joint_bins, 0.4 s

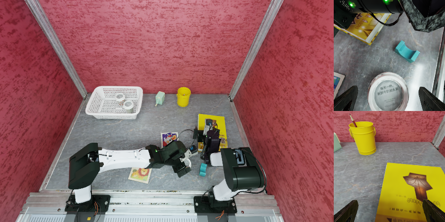R joints 3 90 19 51 5 0, 386 -295 85, 94 -3 -33, -2 -100 3, 93. L joints -70 109 76 -16 0 0, 176 -168 98, 23 -62 -75, -94 -35 0, 93. Camera -118 -66 866, 63 0 -78, 1 -100 1

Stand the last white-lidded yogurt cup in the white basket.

128 128 128 128 128 128 254 128 134 128 135 128 128 255
